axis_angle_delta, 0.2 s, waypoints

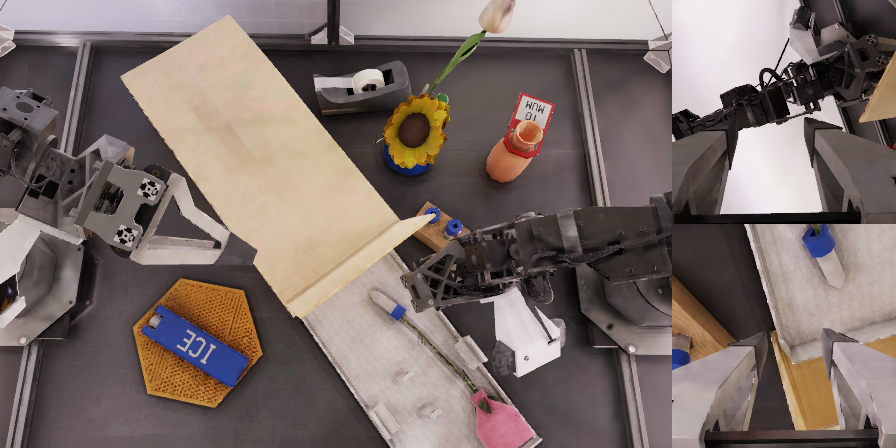R -12 -135 129, 4 24 -97, -43 88 20, 31. L -52 68 399, -30 -86 -42, 35 31 -88, 36. Camera -148 -5 773, 30 0 -95, 1 -100 1

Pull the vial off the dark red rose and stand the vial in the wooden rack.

right position: -2.8 3.4 -4.8; rotation: -0.35 -0.20 0.91 26.4; gripper: 3.0
left position: 0.3 -0.6 -0.7; rotation: 0.92 -0.06 0.39 1.2; gripper: 3.6
